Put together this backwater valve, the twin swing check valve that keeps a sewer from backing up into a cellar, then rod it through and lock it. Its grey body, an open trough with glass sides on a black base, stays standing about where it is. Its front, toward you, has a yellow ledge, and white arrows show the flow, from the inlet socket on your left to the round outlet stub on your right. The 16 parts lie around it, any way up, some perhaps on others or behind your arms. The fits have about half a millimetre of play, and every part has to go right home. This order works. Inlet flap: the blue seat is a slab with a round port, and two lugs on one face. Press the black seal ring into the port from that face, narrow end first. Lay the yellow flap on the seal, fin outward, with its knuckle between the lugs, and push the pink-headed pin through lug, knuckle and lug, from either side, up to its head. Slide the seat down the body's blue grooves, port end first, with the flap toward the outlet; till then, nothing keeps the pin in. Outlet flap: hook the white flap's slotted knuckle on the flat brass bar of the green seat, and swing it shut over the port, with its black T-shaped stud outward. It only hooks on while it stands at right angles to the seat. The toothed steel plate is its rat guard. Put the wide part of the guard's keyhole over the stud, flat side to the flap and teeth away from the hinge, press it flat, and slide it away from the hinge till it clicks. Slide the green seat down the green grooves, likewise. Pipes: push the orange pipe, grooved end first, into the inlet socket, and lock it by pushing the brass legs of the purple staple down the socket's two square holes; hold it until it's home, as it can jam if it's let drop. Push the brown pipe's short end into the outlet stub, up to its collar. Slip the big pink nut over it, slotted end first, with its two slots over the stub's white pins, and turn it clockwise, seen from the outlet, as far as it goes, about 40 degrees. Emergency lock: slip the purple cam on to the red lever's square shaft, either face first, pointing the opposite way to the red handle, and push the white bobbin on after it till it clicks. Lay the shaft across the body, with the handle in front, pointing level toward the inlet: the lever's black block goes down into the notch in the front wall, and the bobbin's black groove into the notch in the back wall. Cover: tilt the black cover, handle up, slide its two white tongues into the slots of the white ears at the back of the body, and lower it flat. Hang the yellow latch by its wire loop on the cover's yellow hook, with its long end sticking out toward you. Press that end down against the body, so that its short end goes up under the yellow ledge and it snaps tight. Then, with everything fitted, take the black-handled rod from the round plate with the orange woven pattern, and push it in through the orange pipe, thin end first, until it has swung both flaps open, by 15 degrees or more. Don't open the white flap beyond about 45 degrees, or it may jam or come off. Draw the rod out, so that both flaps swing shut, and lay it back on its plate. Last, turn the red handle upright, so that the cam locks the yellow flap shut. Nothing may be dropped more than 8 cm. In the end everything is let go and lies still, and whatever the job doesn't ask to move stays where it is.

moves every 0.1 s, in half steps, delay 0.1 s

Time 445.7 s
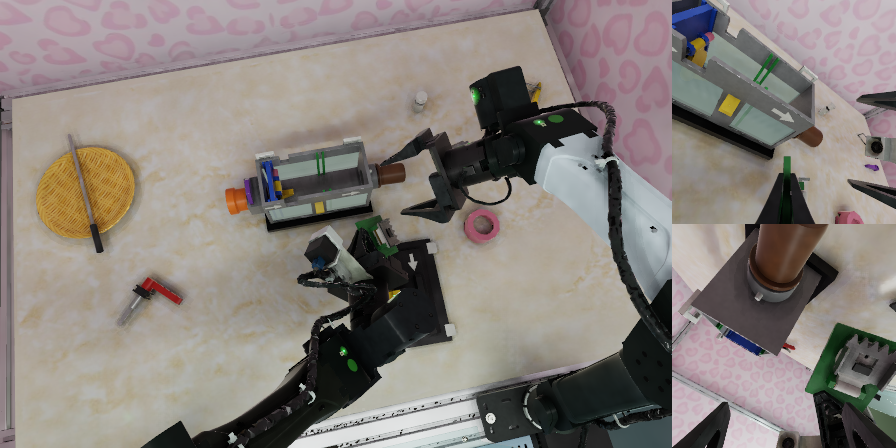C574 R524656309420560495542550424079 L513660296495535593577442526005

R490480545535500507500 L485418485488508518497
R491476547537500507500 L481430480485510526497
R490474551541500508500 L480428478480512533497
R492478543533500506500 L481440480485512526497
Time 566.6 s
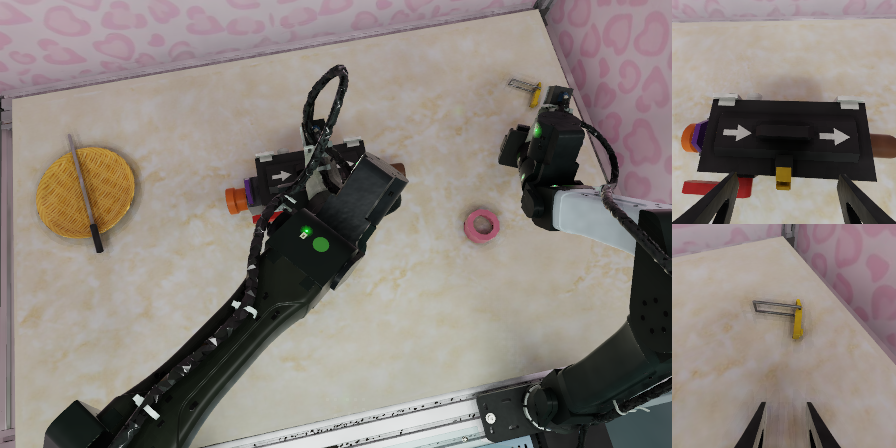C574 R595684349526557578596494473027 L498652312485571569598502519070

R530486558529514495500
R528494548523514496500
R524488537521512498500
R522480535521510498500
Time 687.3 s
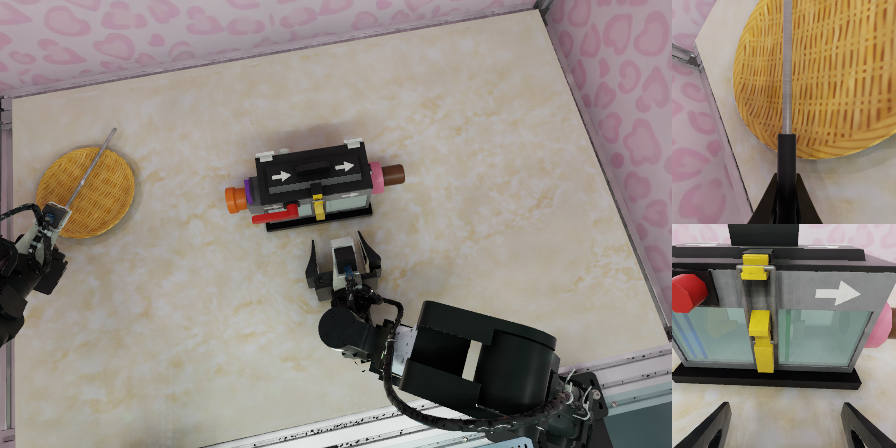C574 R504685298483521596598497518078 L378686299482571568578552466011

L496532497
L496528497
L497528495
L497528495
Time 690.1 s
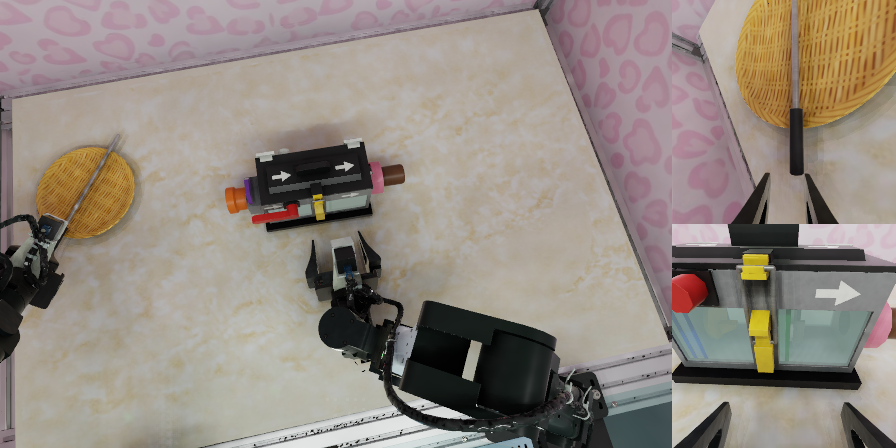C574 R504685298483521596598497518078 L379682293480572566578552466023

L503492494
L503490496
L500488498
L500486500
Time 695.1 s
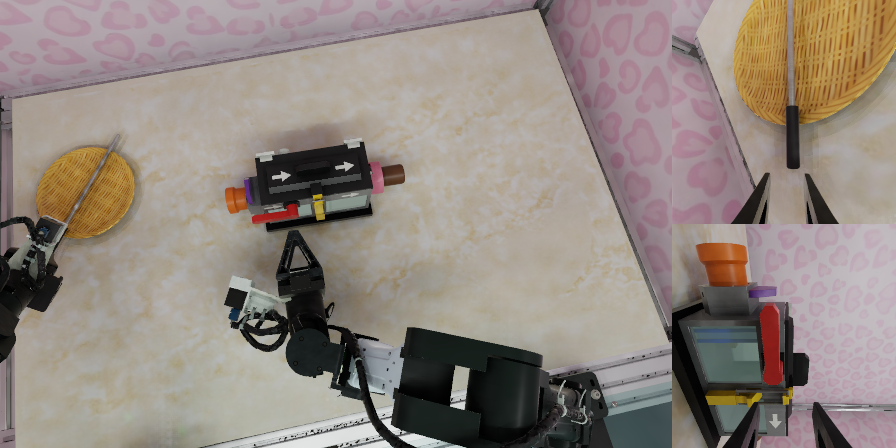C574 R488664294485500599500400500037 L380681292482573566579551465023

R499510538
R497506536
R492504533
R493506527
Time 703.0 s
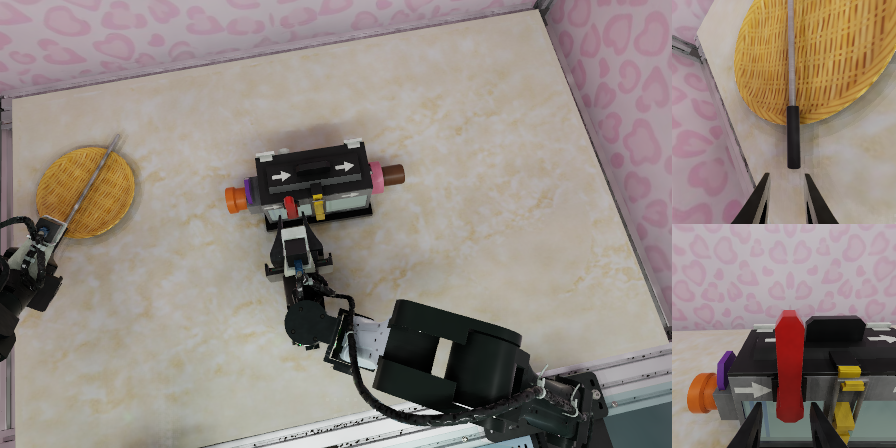C574 R486669302484501599599500516034 L380681292482573566579551465023

R514492460
R514486468
R513486472
R513484474
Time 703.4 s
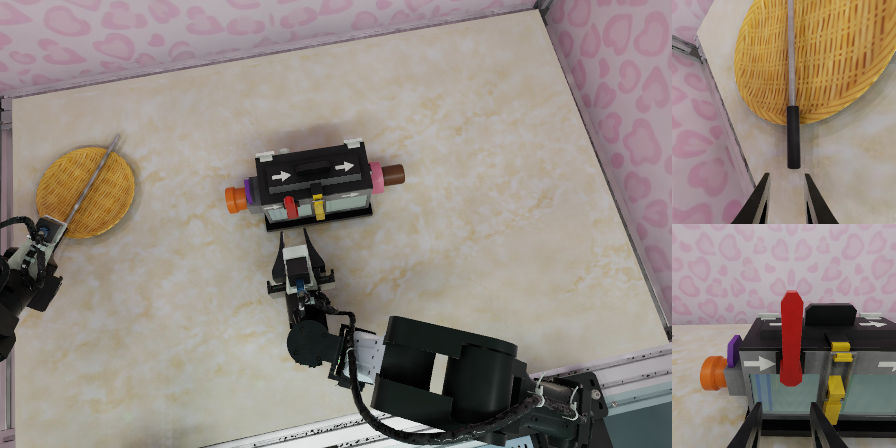C574 R487670297484501599599500516034 L380681292482573566579551465023

R511484476
R511482476
R511482476
R510482479
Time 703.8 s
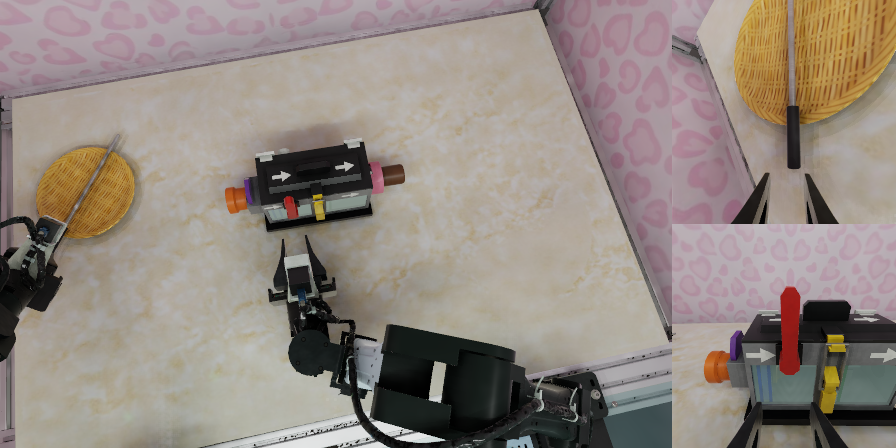C574 R487671294484501599599499516034 L380681292482573566579551465023

R509480485
R510480492
R509480494
R507480493
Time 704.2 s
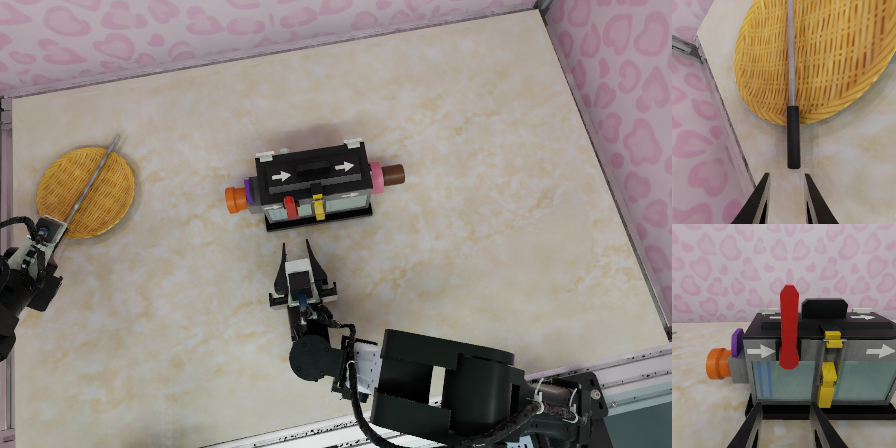C574 R487671292485501599599499515034 L380681292482573566579551465023

R507480493
R505480495
R501486496
R500496498
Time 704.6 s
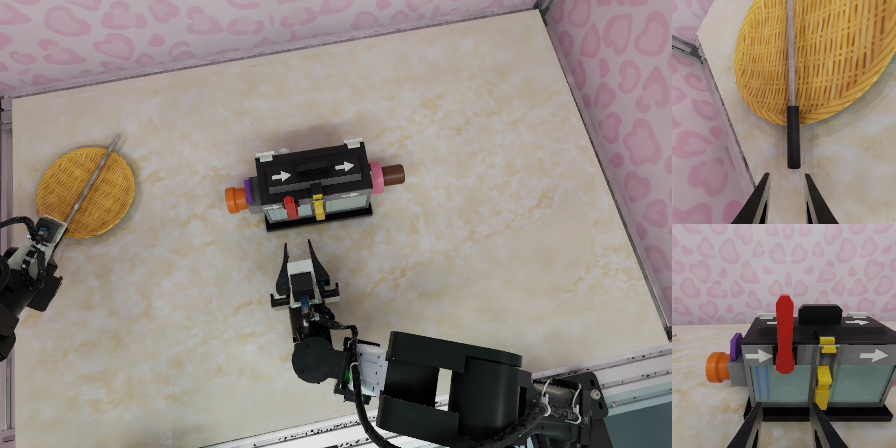C574 R488669292485501599599500515034 L380681292482573566579551465024

hold
hold
hold
hold
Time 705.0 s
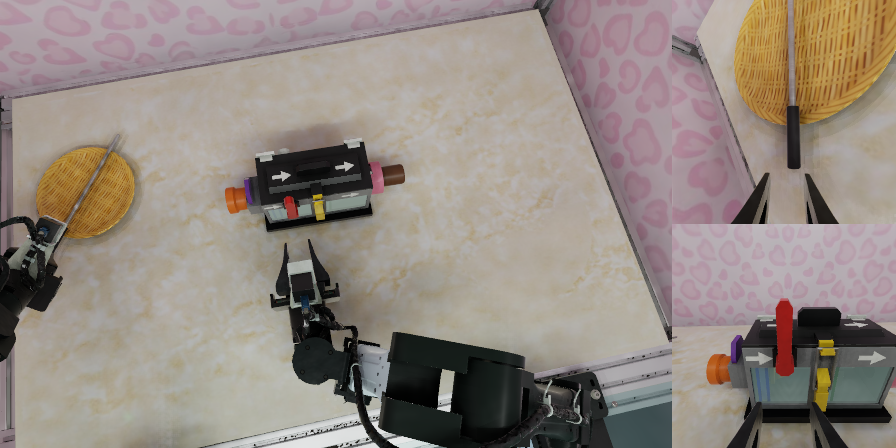C574 R488668292485500599599500515034 L380681292482573566579551465024

hold
hold
hold
hold
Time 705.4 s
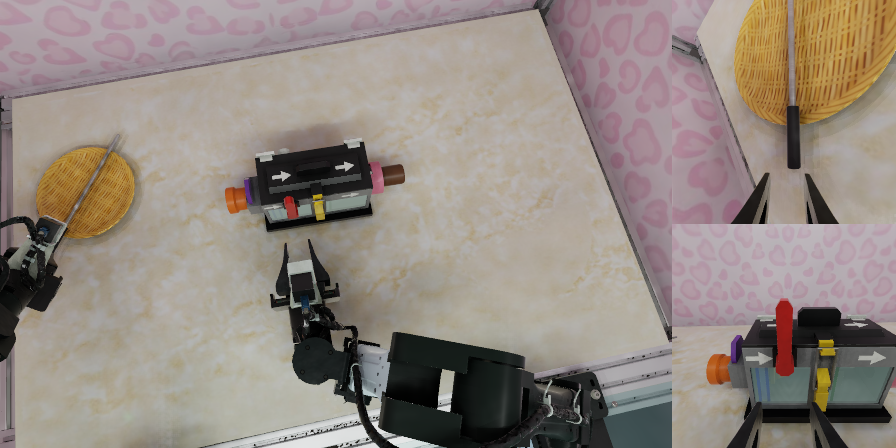C574 R488668292485500599599500515034 L380681292482573566579551465024

hold
hold
hold
hold
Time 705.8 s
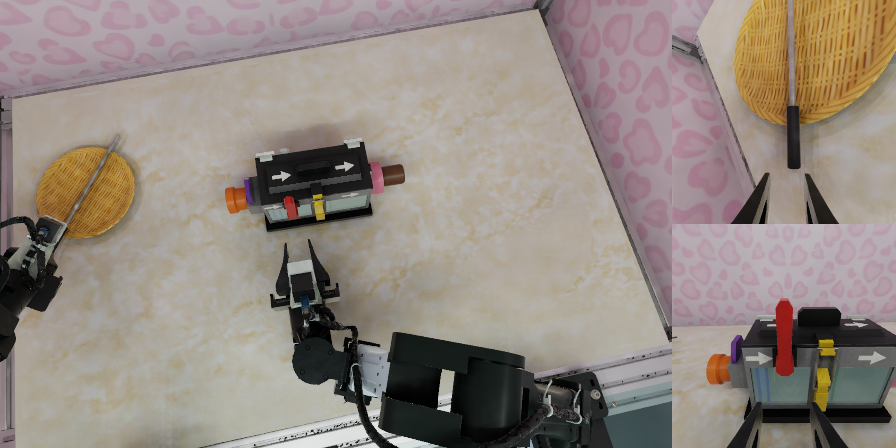C574 R488668292485500599599500515034 L380681292482573566579551465024

done
